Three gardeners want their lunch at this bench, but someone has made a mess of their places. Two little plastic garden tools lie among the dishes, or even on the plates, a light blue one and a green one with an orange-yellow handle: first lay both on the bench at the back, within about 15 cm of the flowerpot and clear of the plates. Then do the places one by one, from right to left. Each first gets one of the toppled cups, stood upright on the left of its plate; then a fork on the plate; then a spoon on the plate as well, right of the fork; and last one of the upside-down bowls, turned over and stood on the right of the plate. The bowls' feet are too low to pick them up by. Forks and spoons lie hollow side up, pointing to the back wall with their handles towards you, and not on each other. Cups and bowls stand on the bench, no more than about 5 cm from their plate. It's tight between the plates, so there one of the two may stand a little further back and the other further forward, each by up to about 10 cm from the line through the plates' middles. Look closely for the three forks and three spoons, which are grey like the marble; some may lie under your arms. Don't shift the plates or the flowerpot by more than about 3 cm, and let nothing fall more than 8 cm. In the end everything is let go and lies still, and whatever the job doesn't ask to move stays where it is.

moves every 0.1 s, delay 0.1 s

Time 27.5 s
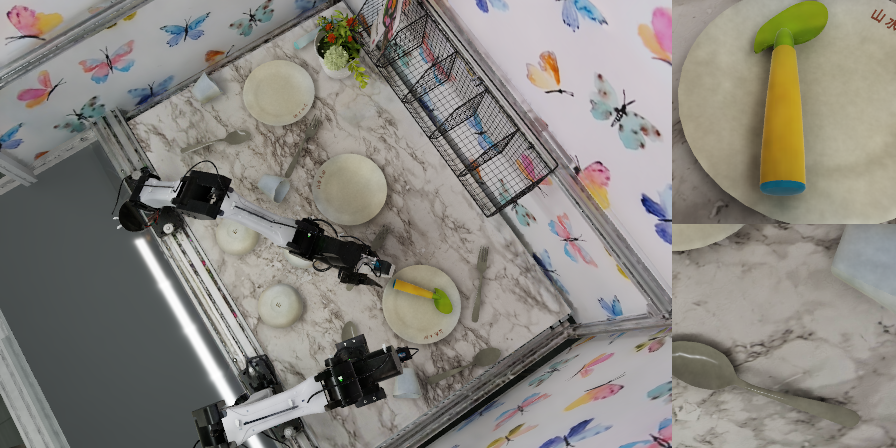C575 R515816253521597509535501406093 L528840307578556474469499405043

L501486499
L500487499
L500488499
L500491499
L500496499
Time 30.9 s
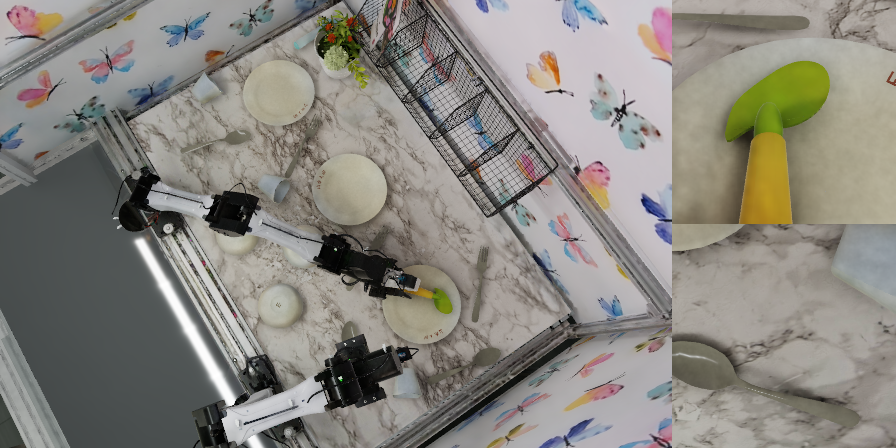C575 R515816253522597509535501406093 L546849299583549471467500405025

L498527505501500505488
L497522505501500505488
L496522505501499505494
L495521505502499505494
L495513506502499505494
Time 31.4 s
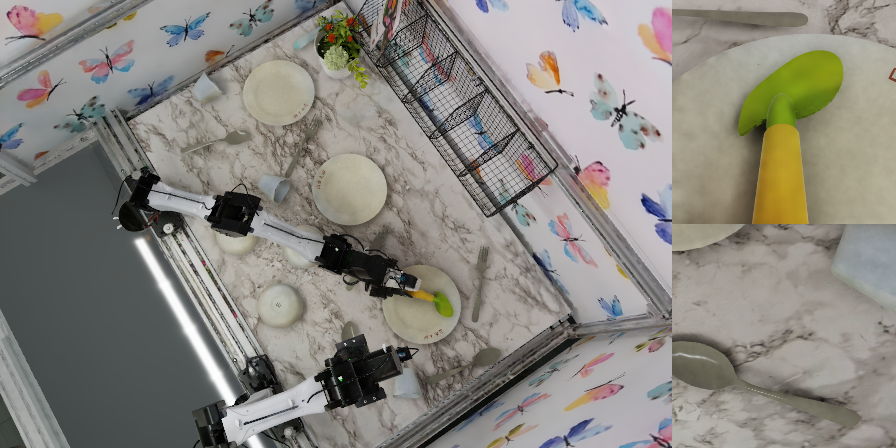C575 R515816253522597509535501406093 L547850299583548470467499406021

L495505505502499505504
L490493507502499505500
L486481508502499505500
L486482508502499506500
L489482507502499505500
L493483504
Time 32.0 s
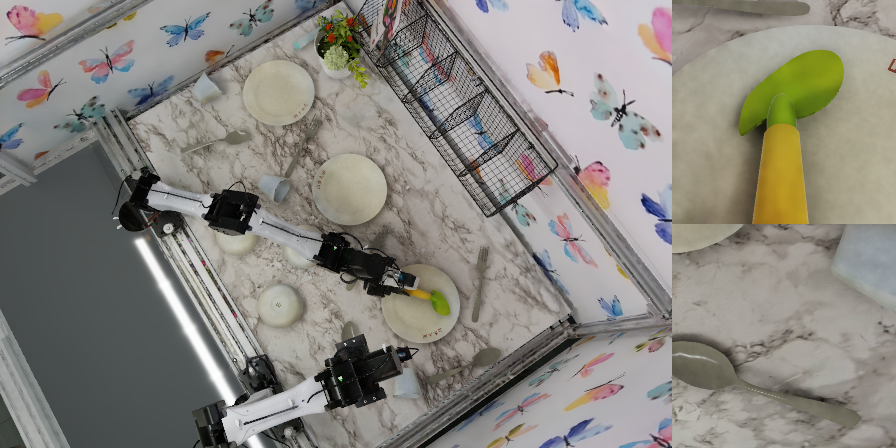C575 R515816253522597509535501406093 L545850300581551471467499406020

L494483504
L494483504
L495483504
L496484503
L499485501
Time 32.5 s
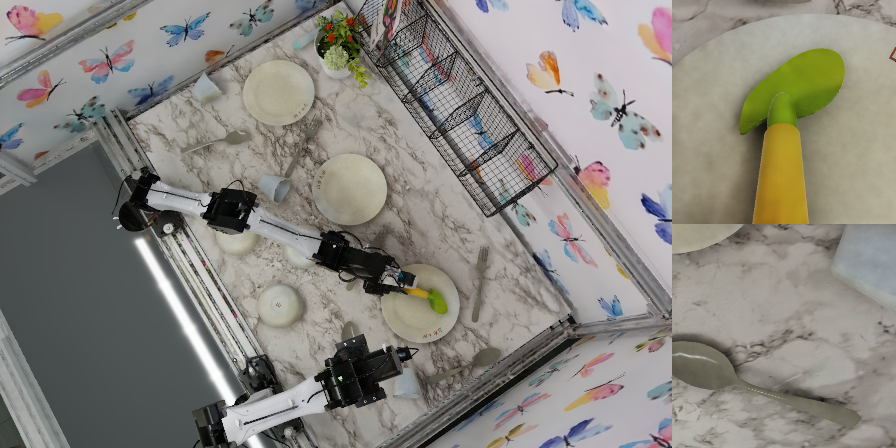C575 R515816253522597509535501406093 L543849301579555472467499406020

L501485499499500497500
L503486497498500496500
L505486497498500495500
L505486497498500495500
L505486497498500495500
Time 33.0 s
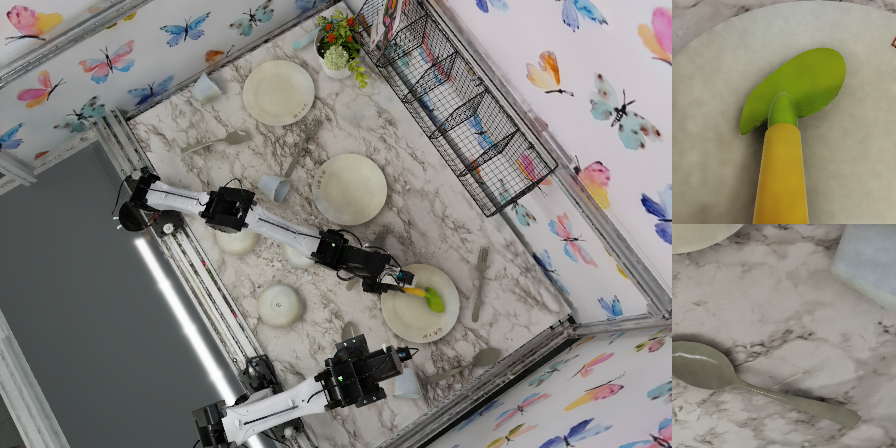C575 R515816253522597509535501406093 L542849302578556472467499406020

L505486497498500495500
L505487497498500495500
L504490497499500496504
L503492498
L502494498499500498504
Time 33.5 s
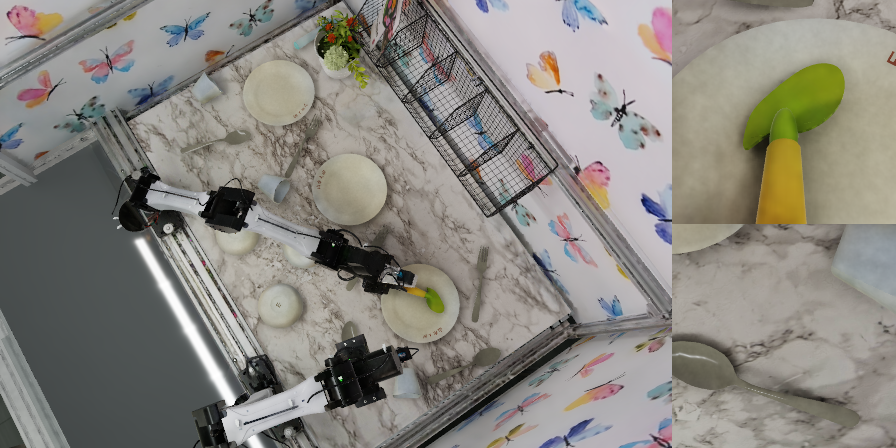C575 R515816253522597509535501406093 L543847302580553472467499406010

L500500500500500500504
L500500500500500500504
L500501500500500500504
L500501500500500500504
L499501500500500501504
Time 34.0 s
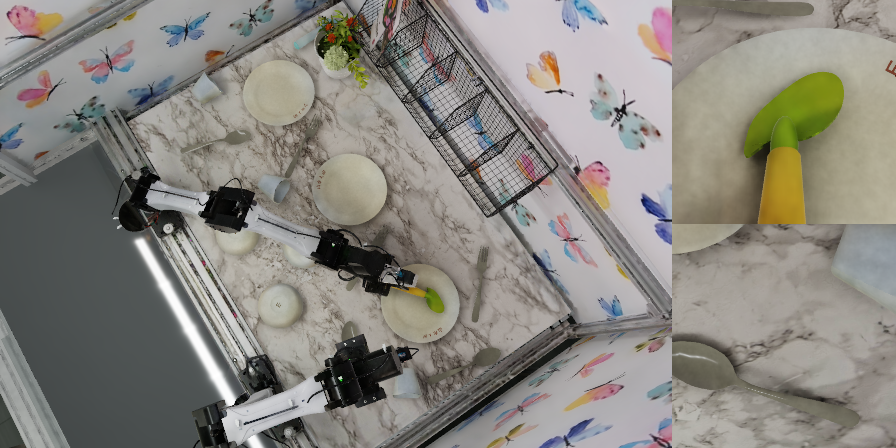C575 R515816253522597509535501406093 L544847301580552472467499406000

L499502500500500501504
L499502500
L493489502501500501540
L487475503501500502540
L476465504501500502528
L470459503501501502505
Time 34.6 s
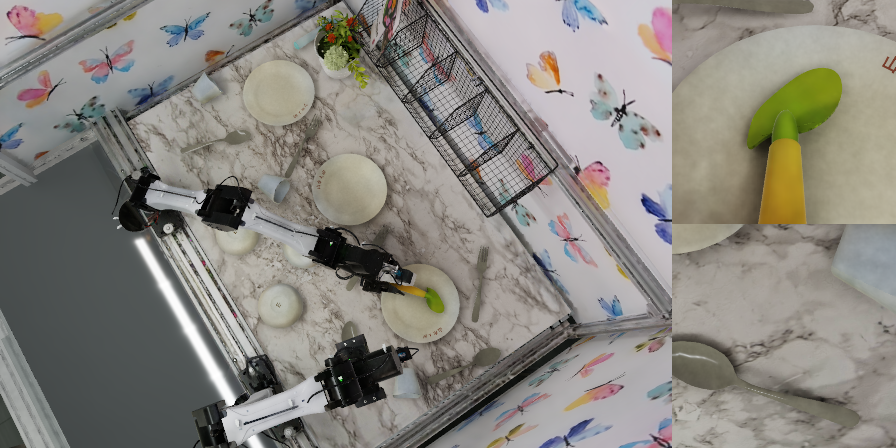C575 R515816253522597509535501406093 L541841303580553472467499405041

L468473504501501503500
L472491503501501504500
L476508501502501505500
L484516498502501505500
L487514498501501504500
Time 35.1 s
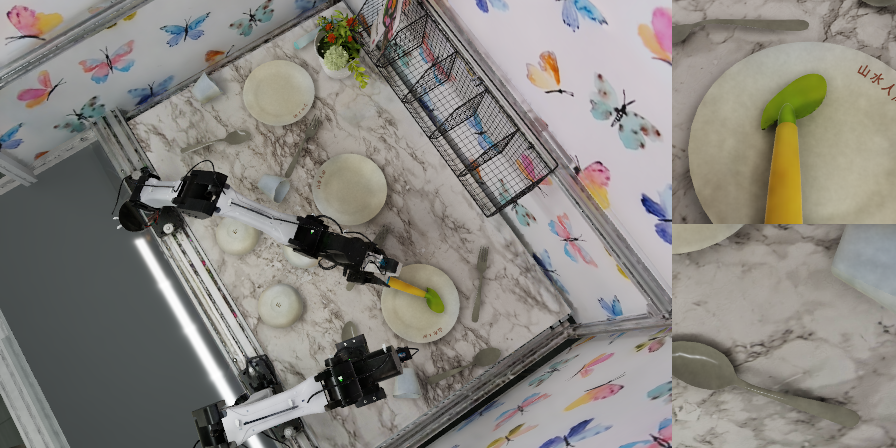C575 R515816253522597509535501406093 L530832306578556473468499405043

L489508499
L490504500
L492500500
L493500500
L493501501
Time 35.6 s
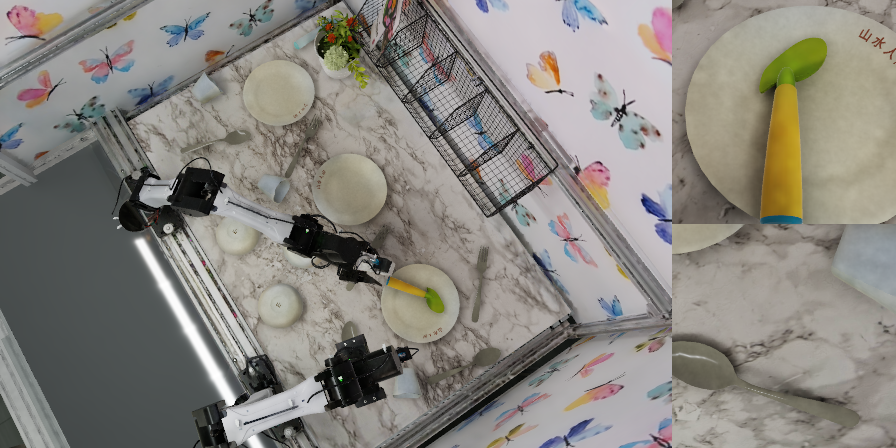C575 R515816253522597509535501406093 L526834308577557473468499405043

L494502501
L497502500
L499502498
L500502498
L500502498
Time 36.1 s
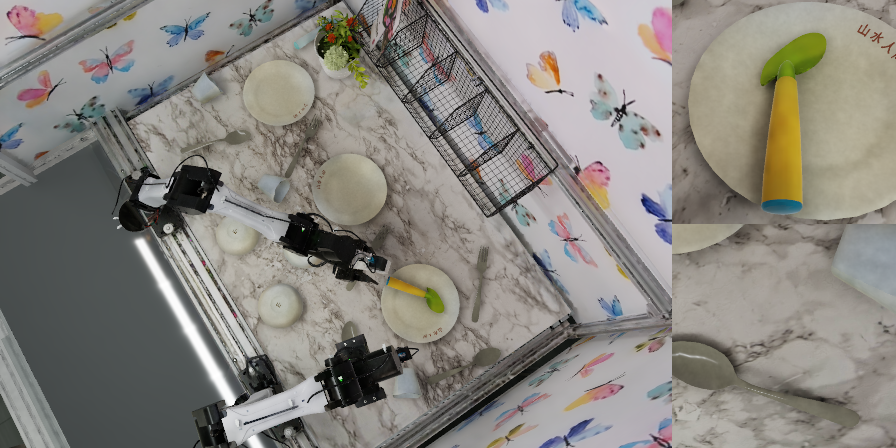C575 R515816253522597509535501406093 L525834308578557473468499405043

L499503499
L499503498
L499503499
L500502499
hold
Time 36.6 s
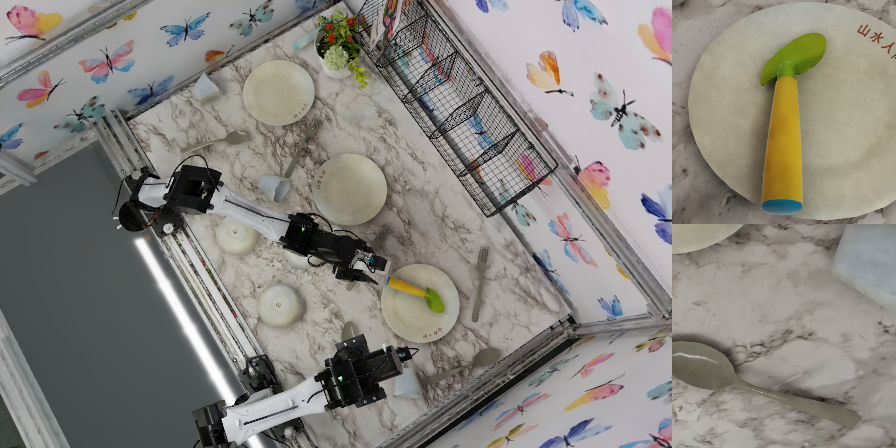C575 R515816253522597509535501406093 L525834308578557473467499406043

hold
hold
hold
hold
L500502499
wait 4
L510513497
L519524494500502500500
L525531492
L528542491500503500500
L527546492501503501500
L523537494
L521530497
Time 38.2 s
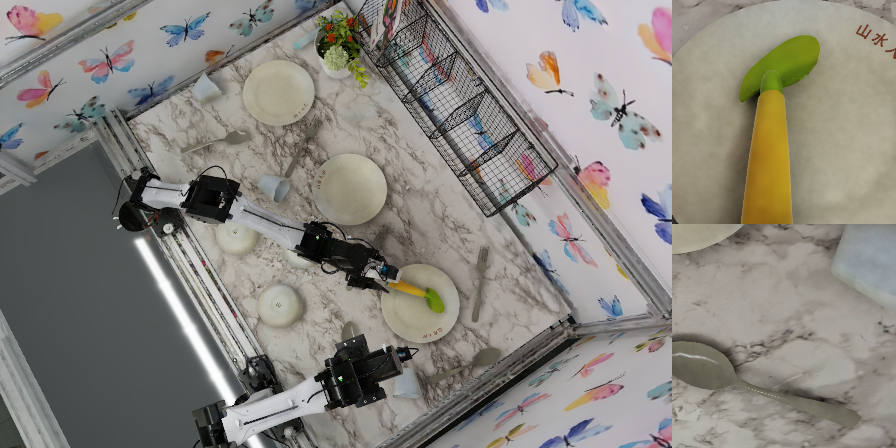C575 R515816253522597509535501406093 L534845303577556469464498407043

L519526497
L518523498
L514527499
L507527502502500503500
L504524503502500503500
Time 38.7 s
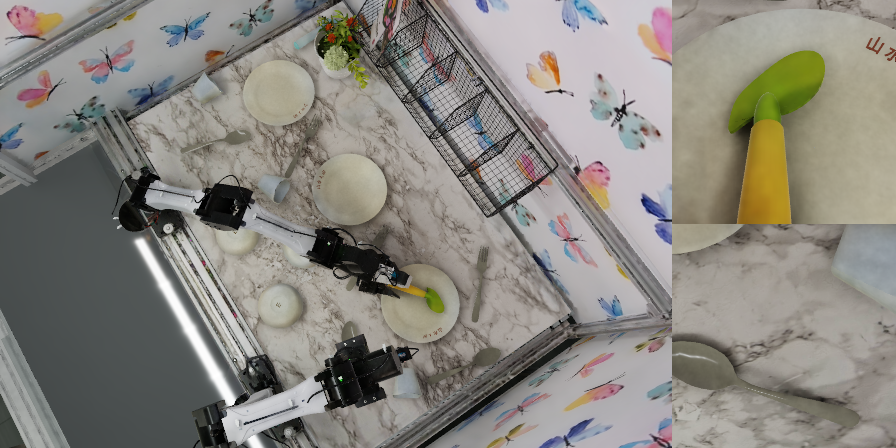C575 R515816253522597509535501406093 L541849301579553468463499407043

L501521504502500504494
L501519504501500503494
L501519504501500503488
L501520505502499503488
L501517504502499503488
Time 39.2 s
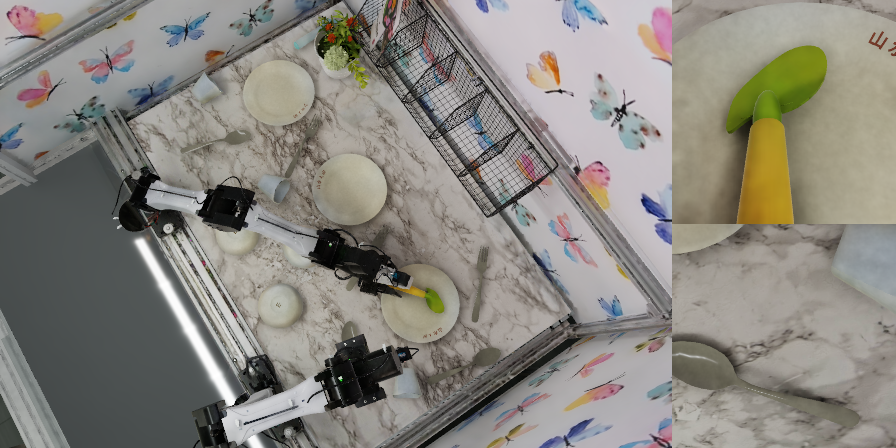C575 R515816253522597509535501406093 L541852301578554468463499407026

L500511503501500502488
L500503502501500501488
L499503501501500501488
L499502501500500501494
L499503501500499501494
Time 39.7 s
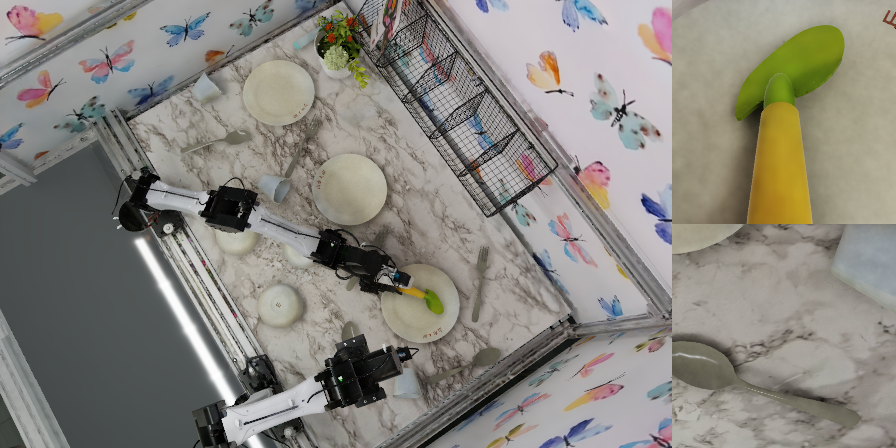C575 R515816253522597509535501406093 L541853302577555469463499407024

L499495501500499501494
L499486501500499501504
L499471501
L499456501
L500457501
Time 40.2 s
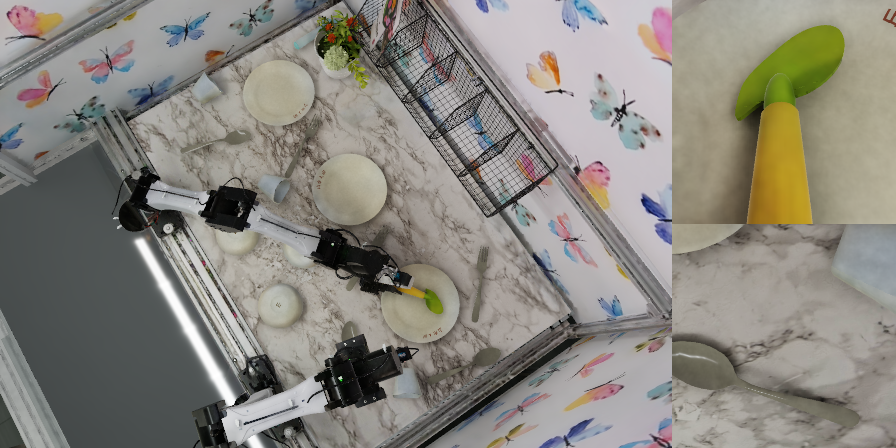C575 R515816253522597509535501406093 L541852302576558469463499407024

L500460500
L501462500499500496500
L502462500498500495500
L502463499498500495500
L502462499498500495500
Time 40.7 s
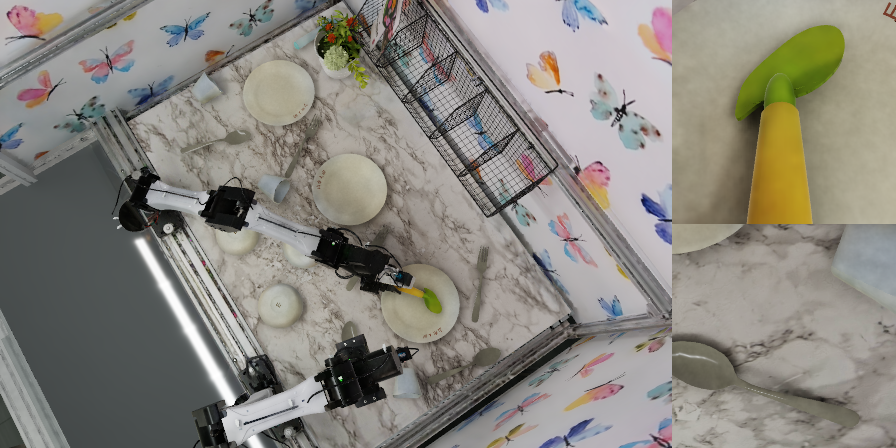C575 R515816253522597509535501406093 L540851302574560470463499407024

L503464499498500494500
L504469498498500494500
L504481498498500495500
L502495499
L501505499
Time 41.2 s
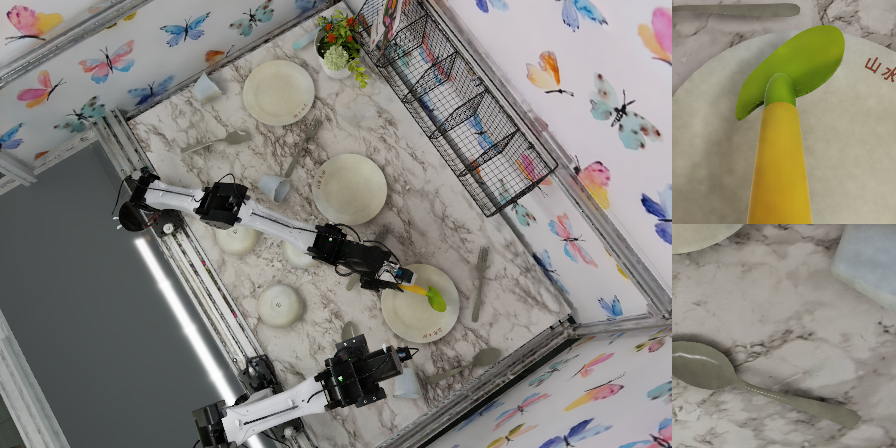C575 R515816253522597509535501406093 L541841302577556469463499407024

L500507499
L500508500
L499509500
L499509500
L499509500
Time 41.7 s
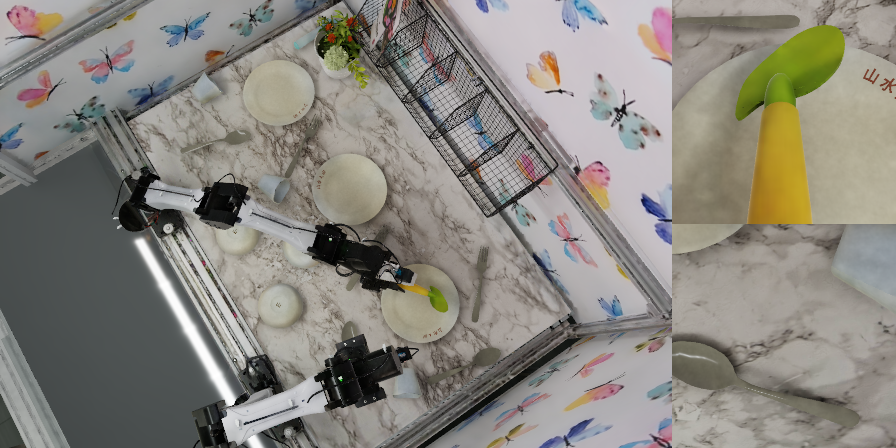C575 R515816253522597509535501406093 L541840302578554469463499407024

L499507500
L499507500
L499506500
L499506500
L500505500
